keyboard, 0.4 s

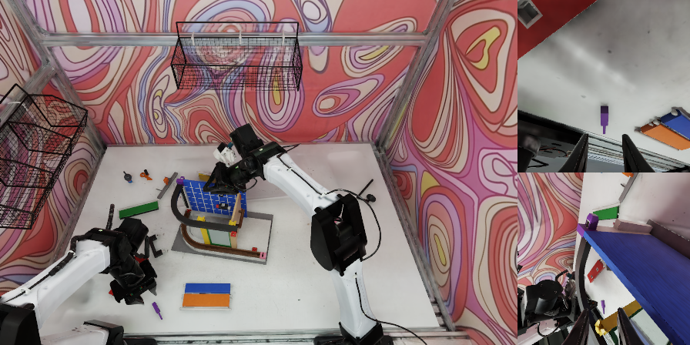R -139 672 491, -79 61 -4, 59 77 25, 23. L -300 815 243, 17 97 -19, 78 -1 62, 29. Camera 872, 0 77 64, 100 0 0

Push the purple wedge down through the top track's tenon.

R> a4 f1 w10 k8 e3 j3 L> a1 r1
